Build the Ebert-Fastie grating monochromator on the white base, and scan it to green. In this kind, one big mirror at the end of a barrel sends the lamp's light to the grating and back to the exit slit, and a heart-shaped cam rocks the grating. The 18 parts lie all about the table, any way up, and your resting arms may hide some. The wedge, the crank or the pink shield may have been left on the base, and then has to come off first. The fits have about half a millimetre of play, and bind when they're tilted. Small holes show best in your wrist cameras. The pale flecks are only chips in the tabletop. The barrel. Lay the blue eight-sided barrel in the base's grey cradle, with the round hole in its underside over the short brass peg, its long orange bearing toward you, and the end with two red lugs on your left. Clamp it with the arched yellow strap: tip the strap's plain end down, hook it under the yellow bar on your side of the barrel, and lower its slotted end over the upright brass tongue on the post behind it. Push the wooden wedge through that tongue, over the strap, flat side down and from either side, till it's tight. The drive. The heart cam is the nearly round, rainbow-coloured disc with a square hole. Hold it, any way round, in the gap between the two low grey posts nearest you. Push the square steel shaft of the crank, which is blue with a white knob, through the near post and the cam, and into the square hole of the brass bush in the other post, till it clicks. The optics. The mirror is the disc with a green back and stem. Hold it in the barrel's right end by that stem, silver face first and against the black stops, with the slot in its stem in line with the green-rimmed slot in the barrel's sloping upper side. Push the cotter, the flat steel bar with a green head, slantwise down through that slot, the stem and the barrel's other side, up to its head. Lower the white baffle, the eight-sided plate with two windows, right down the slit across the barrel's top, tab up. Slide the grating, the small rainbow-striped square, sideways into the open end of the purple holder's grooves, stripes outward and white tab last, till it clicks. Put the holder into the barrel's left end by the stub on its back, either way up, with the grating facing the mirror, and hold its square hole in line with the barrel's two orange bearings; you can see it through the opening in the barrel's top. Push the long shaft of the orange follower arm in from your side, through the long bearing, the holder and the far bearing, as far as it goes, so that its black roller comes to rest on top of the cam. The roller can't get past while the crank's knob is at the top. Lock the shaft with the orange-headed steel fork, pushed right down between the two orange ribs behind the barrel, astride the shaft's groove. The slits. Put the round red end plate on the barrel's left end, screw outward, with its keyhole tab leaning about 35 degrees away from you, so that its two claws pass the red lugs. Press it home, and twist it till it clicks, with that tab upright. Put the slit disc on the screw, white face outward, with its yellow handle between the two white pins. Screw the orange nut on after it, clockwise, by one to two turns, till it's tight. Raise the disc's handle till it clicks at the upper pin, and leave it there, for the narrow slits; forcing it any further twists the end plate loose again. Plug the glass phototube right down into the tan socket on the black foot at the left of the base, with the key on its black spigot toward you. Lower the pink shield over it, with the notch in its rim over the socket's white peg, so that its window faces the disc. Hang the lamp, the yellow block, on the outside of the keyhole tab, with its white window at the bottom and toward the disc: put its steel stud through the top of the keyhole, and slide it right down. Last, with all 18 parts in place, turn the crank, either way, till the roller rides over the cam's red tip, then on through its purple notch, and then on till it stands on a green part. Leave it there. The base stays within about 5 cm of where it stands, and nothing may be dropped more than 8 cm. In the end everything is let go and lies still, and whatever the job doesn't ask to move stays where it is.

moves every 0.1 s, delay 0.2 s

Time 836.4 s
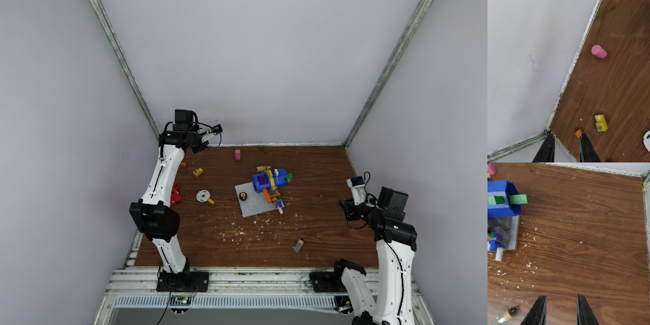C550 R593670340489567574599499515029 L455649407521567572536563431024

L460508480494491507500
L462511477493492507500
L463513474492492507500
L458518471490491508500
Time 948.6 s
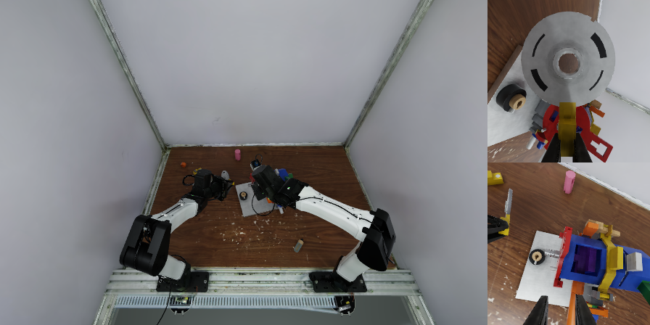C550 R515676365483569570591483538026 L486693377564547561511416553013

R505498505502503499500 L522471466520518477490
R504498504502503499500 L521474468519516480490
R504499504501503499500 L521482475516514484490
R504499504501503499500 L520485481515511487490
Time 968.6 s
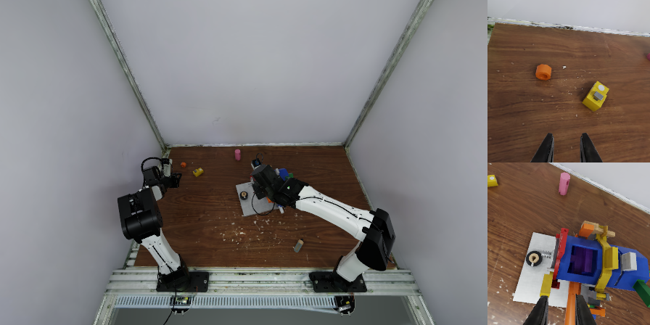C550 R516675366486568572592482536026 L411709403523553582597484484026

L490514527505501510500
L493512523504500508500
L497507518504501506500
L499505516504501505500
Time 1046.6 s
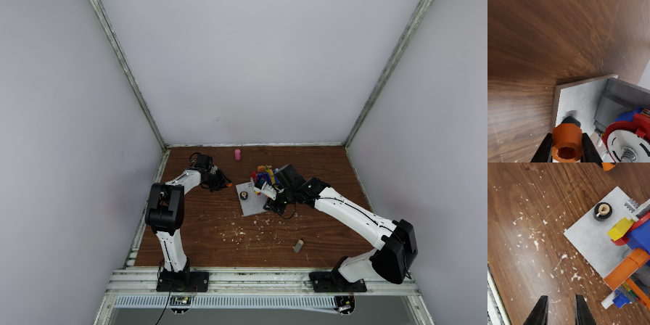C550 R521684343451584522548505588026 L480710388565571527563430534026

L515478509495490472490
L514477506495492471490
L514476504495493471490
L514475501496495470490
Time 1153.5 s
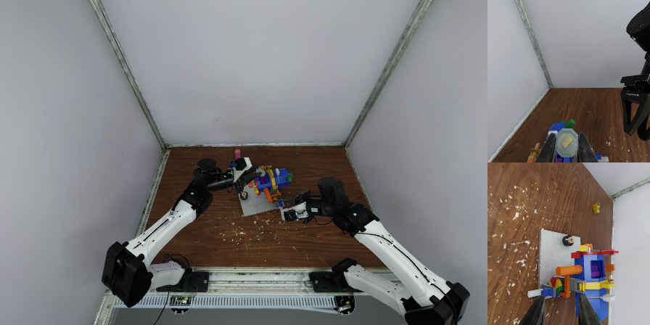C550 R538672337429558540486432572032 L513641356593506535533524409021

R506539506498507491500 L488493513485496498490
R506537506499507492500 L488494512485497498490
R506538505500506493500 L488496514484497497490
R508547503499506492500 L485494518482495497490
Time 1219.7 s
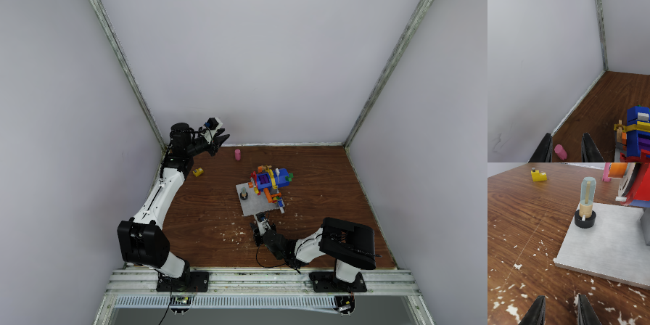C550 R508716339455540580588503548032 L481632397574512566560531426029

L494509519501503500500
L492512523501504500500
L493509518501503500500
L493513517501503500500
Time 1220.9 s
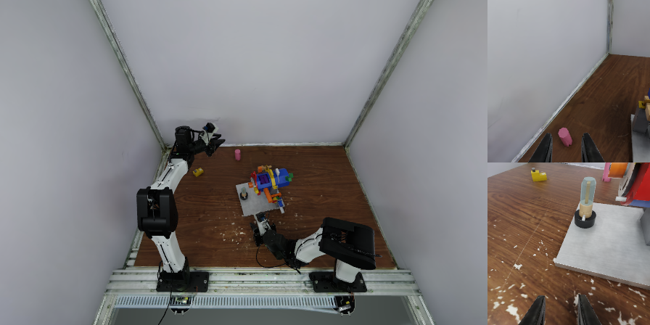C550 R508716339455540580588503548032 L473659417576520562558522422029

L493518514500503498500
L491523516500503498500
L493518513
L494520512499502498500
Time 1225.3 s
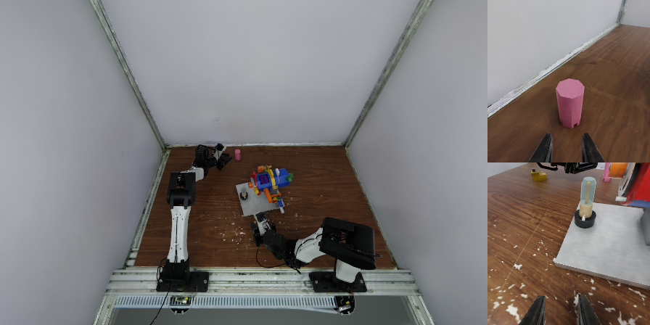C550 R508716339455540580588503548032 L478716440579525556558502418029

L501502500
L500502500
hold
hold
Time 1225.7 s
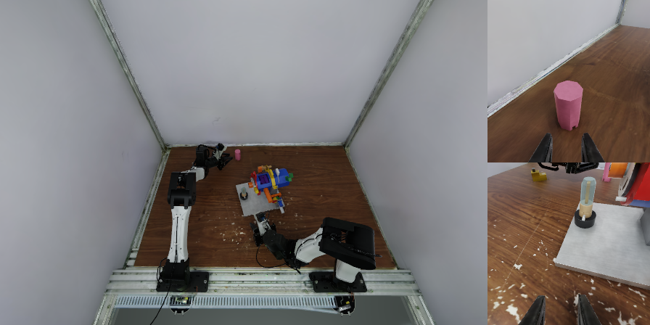C550 R508716339455540580588503548032 L478716440579525556557502418029

hold
hold
hold
hold
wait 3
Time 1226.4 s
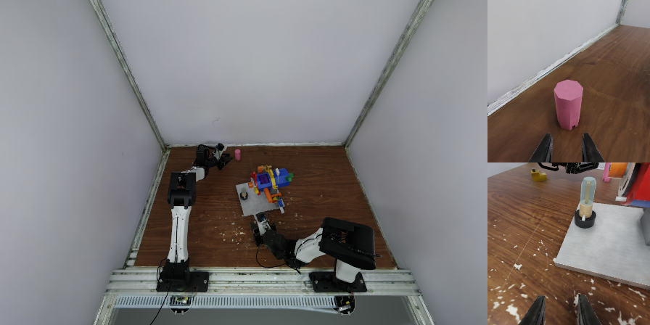C550 R508716339455540580588503548032 L478717440579525556557501418029

L506502504499499500527
L512504508499499500527
L517506511499499499514
L519507510
L514506506499498499500
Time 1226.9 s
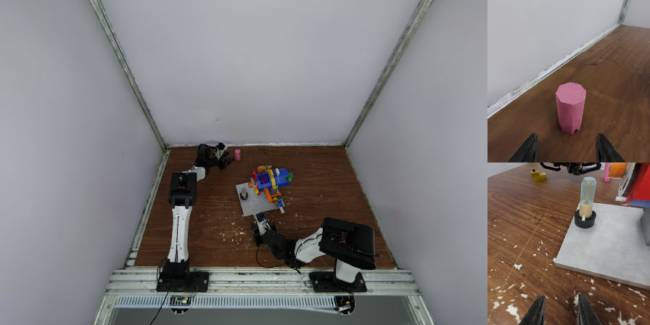C550 R508716339455540580588503548032 L480717441579525556558501419055

L509504506
L506501506
L505500508
L506500507
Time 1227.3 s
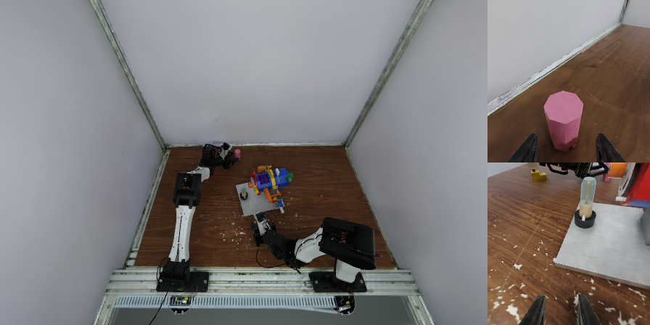C550 R508716339455540580588503548032 L485719443578526556558500419055

L506501505
L506502504
L506502504
L505502504
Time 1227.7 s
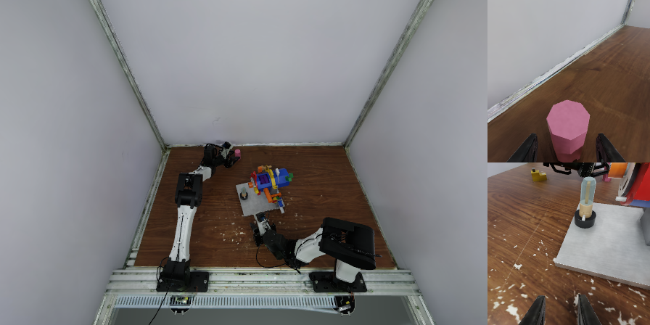C550 R508716339455540580588503548032 L487719446578525557559501419055

L504502502
L502501501
hold
hold
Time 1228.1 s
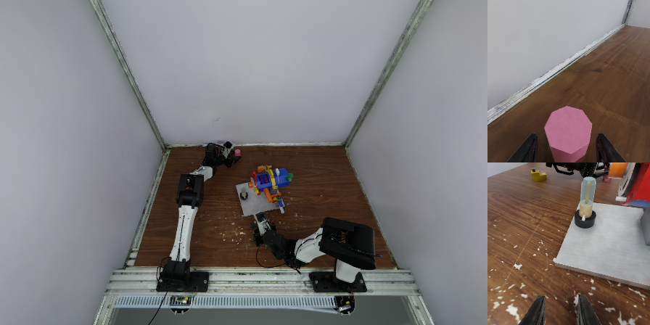C550 R508716339455540580588503548032 L489720447578525557559501419055

hold
hold
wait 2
L500500500500500500463
L500500500500500500463
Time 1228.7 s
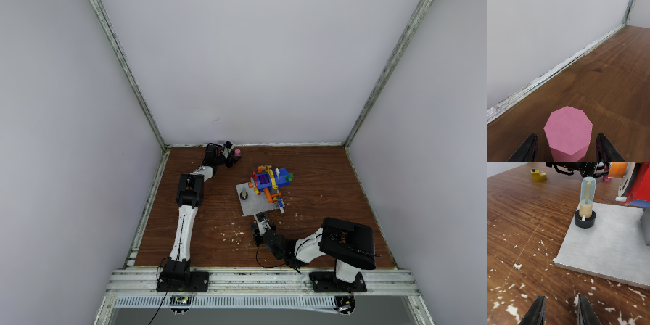C550 R508716339455540580588503548032 L489720447578525557559500420055

L500500500500500500480
L501500500500500500486
L500500500500500500486
L500500500500500500486
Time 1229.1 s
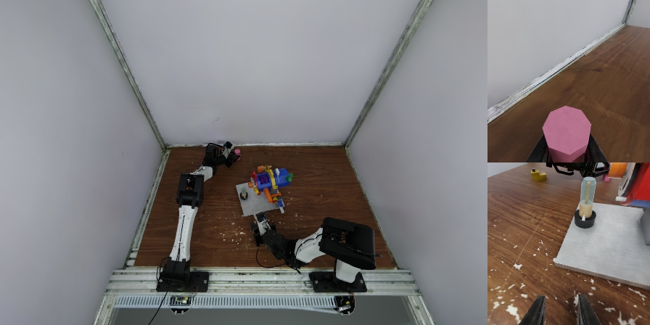C550 R508716339455540580588503548032 L489720447578525557559500420033

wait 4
L500491499
L501482499
L500474499
L500466499
L498445502502499500490
L496424505505497499490
L496425506507497499490
L492411506510494498490
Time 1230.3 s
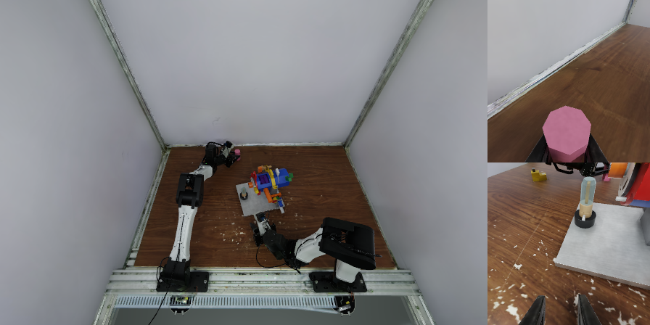C550 R508716339455540580588503548032 L488719446577528557560497420033

L493429504508495498490
L488425502507491497490
L485420496506487496490
L483411490505483495490
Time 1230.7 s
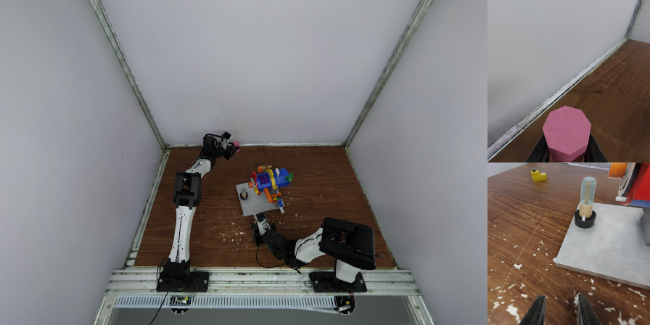C550 R508716339455540580588503548032 L487702449575524562563500423033

L487423491506486496490
L493421482507485495490
L497427472505483495490
L504435455502482494490
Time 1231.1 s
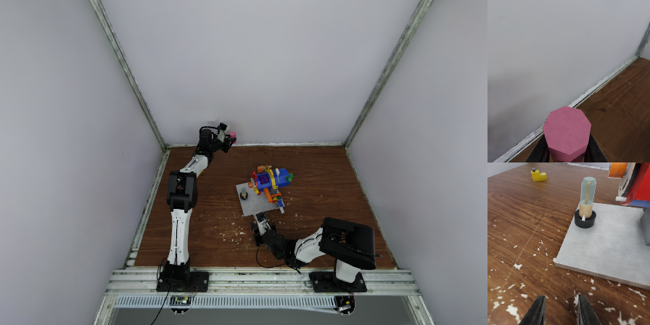C550 R508716339455540580588503548032 L484683447567521572573500432033

L508429447504483494490
L504438461507487495490
L501450467508489496490
L499467469506490497490
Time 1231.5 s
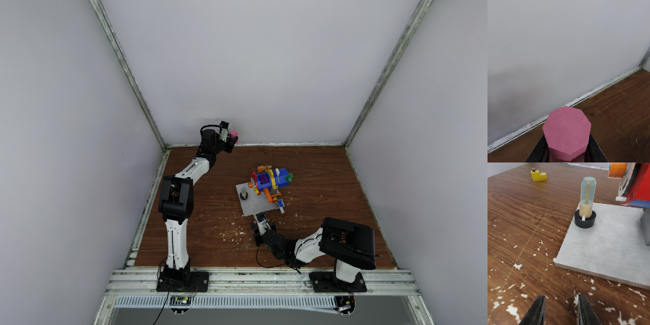C550 R508716339455540580588503548032 L488671433557522579582495442033

L500480461502491498490
L501476468503493498490
L505471465506495498490
L503475462506495498490
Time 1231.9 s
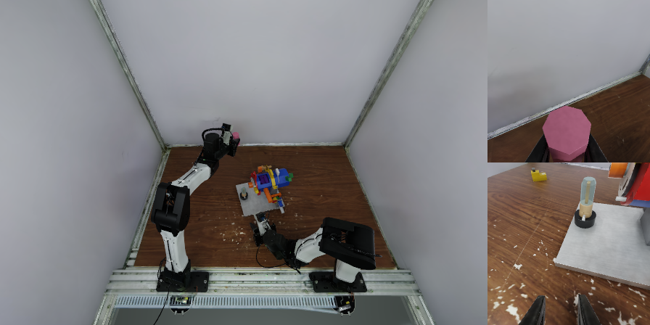C550 R508716339455540580588503548032 L490667423551523583586494449033

L503484455504495499490
L502481465505496498490
L502482467506497498490
L500487466506497499490
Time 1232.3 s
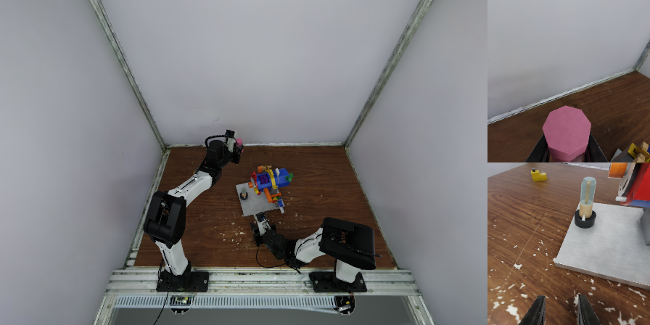C550 R508716339455540580588503548032 L494667411549525584587494451033

L502495459504497500490
L502490467505498499490
L501491469506498499490
L498495469506498499490
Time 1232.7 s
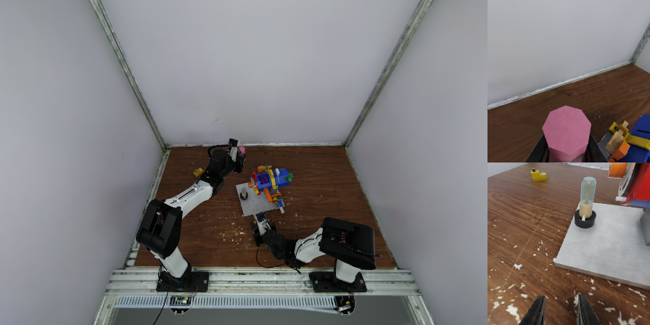C550 R508716339455540580588503548032 L497670400548527583587495451033

L498500468506499499490
L500503468506500499490
L499505471507500499490
L497499478507499499490
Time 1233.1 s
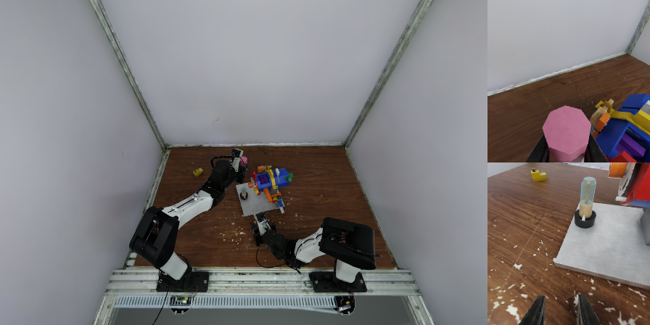C550 R508716339455540580588503548032 L499676390548530582587497451033

L497502480507499499490
L496502482508499498490
L495500484508499498490
L494500487508500497490
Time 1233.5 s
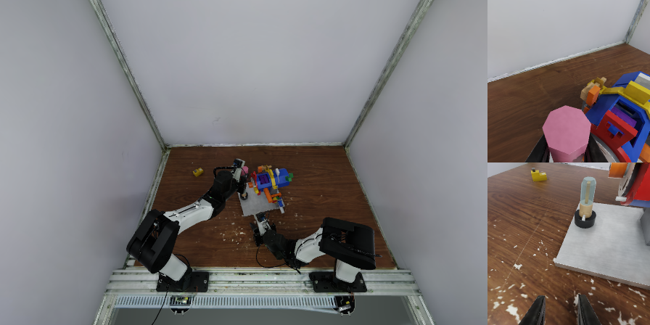C550 R508716339455540580588503548032 L500684383548532581586498450033

L494495491509499496490
L494495492508499497490
L496497495507499497490
L497497498507500497490
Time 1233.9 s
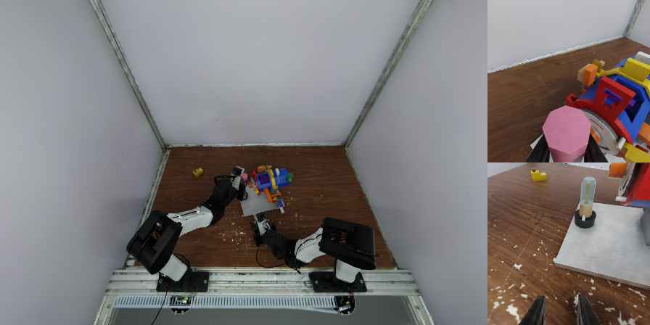C550 R508716339455540580588503548032 L499690379548532582586499449033

L498499499506500498490
L497501498505500498490
L497500498505500498490
L497500498506500498490
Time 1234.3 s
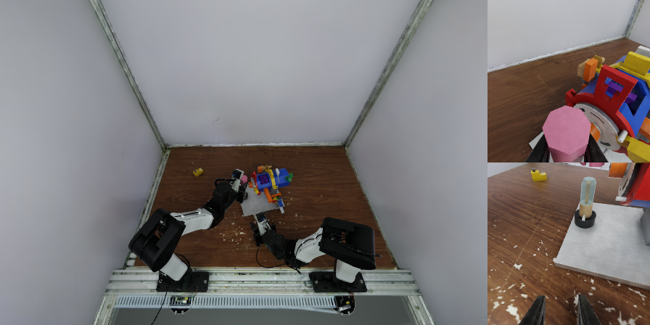C550 R508716339455540580588503548032 L498693378548530582586499450033

L497500498505500499490
L497498498505500499490
L497494498505500499490
L497492498505500499490
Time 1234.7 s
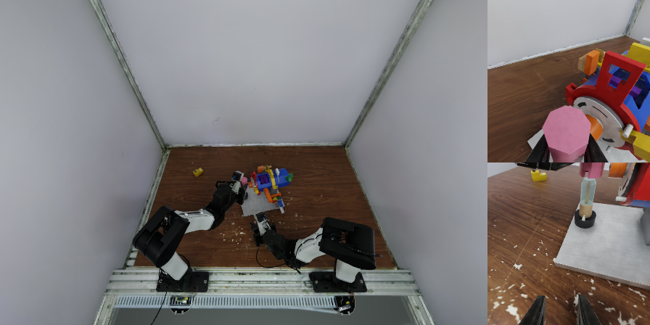C550 R508716339455540580588503548032 L498696378548530582586499450033

L497493498505500499490
L497494498504500499490
L497494498504500499490
L497495497504500499490
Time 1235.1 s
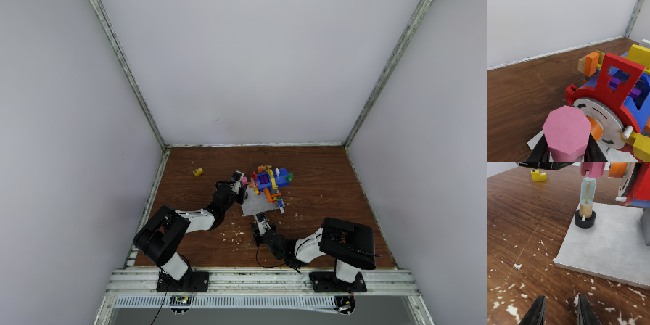C550 R508716339455540580588503548032 L498695378549529583586499450033

L497495497504500499490
L497495497504500500490
L497495497503500500490
L497495497503500500490
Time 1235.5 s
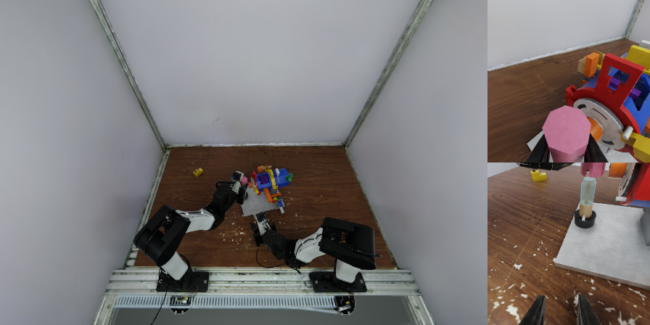C550 R508716339455540580588503548032 L499695378549528583586499450033

L497495497503500500490
L497495497503500500490
L497494498503500500490
L497494498503500500490
L498492499504500499490
L498492499504500499490
L498492499503500499490
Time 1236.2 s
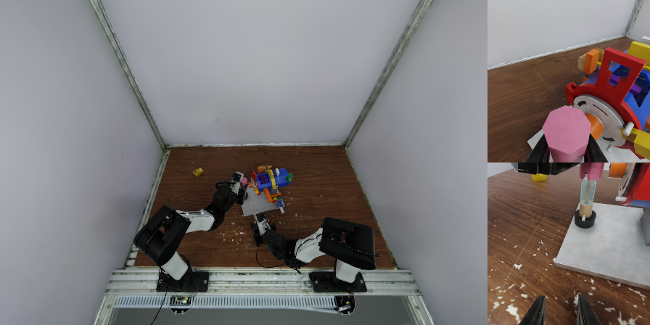C550 R508716339455540580588503548032 L498696378549529582586499449033

L498492500503500499490
L498492500503500499490
L498492500503500499490
L498492500503500499490
L498492500503500499490
L498492500503500499490
L499493499
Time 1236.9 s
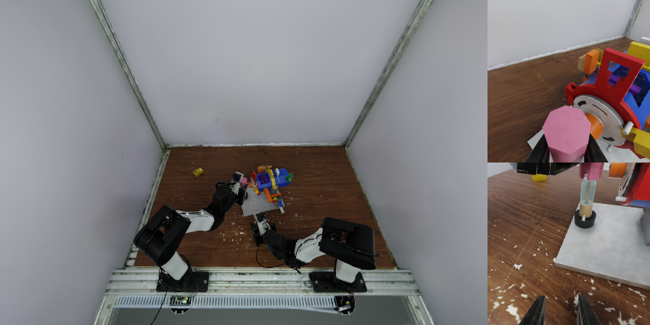C550 R508716339455540580588503548032 L498696378549528583586500449033

L499493499
L500494500
L499495500
L500496500
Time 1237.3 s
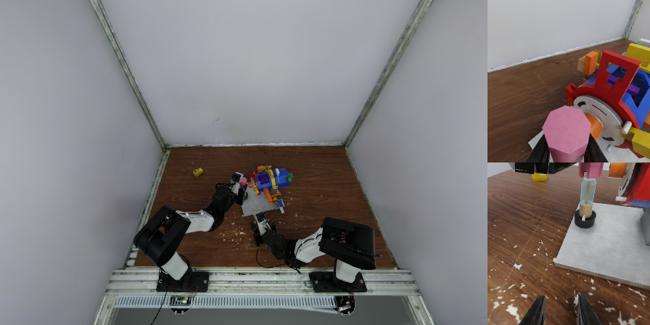C550 R508716339455540580588503548032 L498695377549527583586500449033

L500496500
L500496500
L499496500
L499496500
L499496500
L500496500
L500496500
L500497500
L500498500
L500498500
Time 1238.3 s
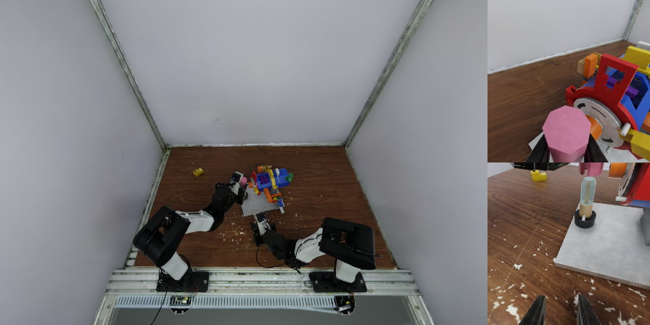C550 R508716339455540580588503548032 L498695378549526583586500449033

L500498500
L499498500
L499498500
L500498500
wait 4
L498498500502498501490
L497498500504496503490
L497502501503496503490
L499505500502497502490
L499506501
L500508500
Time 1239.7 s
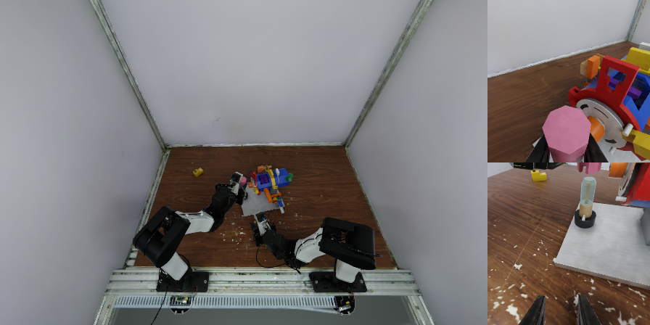C550 R508716339455540580588503548032 L497694378547525585587503451033

L500509500
L501510500
L501511500
L501512500
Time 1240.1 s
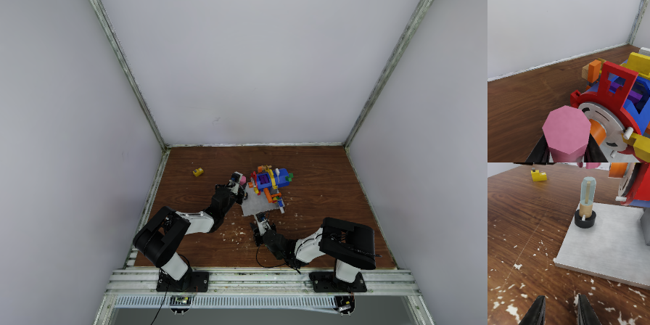C550 R508716339455540580588503548032 L497693378546522586588503452033

L501512500
L501512500
L501512500498499502490
L501512499498499502490
L501512499498500502490
L501512499498500502490
L501512500498500502490
L501512500497500502490
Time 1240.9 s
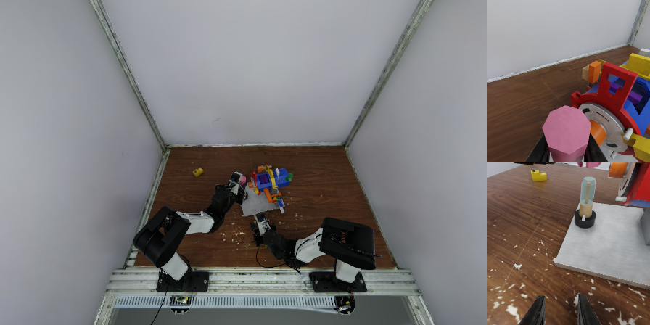C550 R508716339455540580588503548032 L497693378546522586588504453033

L501512500497500502490
L502512500497500502490
L502512500497500502490
L502512500497500502490
L502512500497500502490
L502512500497500502490
L502511500498500502490
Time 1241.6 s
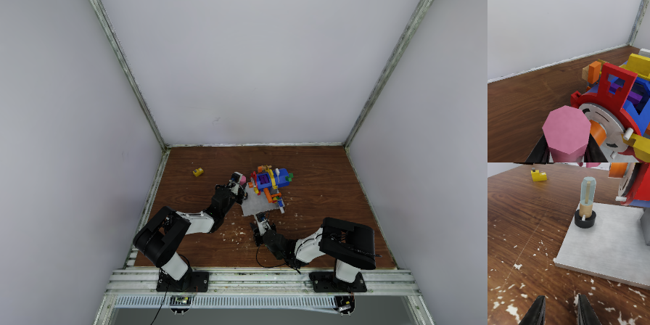C550 R508716339455540580588503548032 L497693378546522586588504453033

L501507500
L500503501
hold
L500502501
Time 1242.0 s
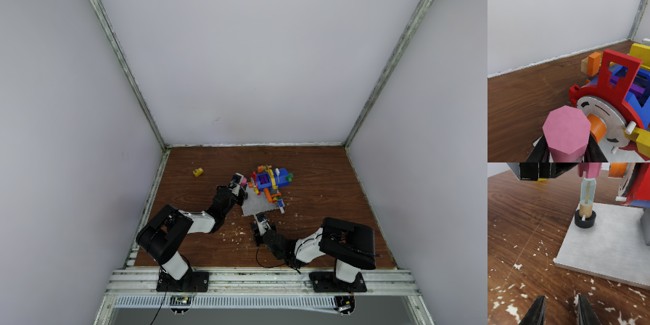C550 R508716339455540580588503548032 L497695378546524586588504452033

L500504501
L500505501
L500504501
L499504500
L499504500
